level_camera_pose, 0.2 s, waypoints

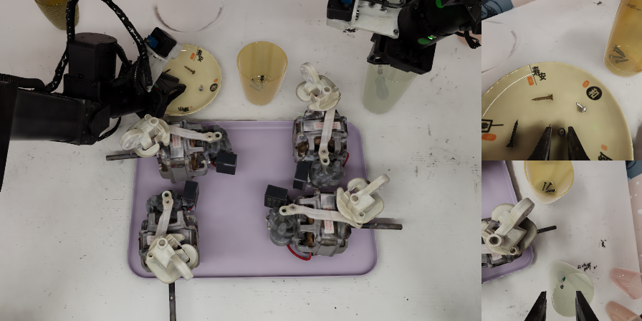R 196 543 443, -26 90 34, 23 -28 93, 26. L -111 707 493, 62 54 56, 68 -2 -74, 14. Camera 728, 0 90 44, 100 0 0
R549636361474590534523472593026 L472677373562554556568498426014

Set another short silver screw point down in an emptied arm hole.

R549636361474590534524472593026 L473676373562554556567499426007
